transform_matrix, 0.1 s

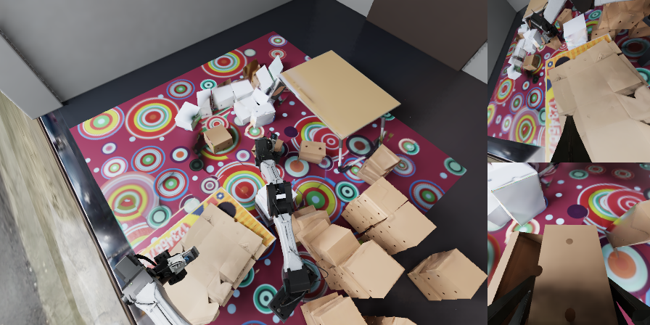R 500 -612 109, 23 -72 -65, -96 -29 0, 92. L 347 47 367, 13 -75 -65, -91 16 -37, 0. Camera 85 36 1260, 35 -37 -86, -72 -69 0
right matrix: 0.189 -0.956 0.225 0.500 -0.626 -0.294 -0.722 -0.612 0.757 -0.004 -0.654 0.109; gripper: 0.092
left matrix: -0.384 -0.914 0.132 0.347 -0.646 0.164 -0.745 0.047 0.660 -0.371 -0.654 0.367; gripper: 0.000

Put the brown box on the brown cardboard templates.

right matrix: 0.191 -0.956 0.222 0.499 -0.629 -0.293 -0.720 -0.612 0.753 -0.002 -0.657 0.107
left matrix: -0.384 -0.914 0.132 0.346 -0.645 0.164 -0.746 0.047 0.660 -0.372 -0.653 0.367
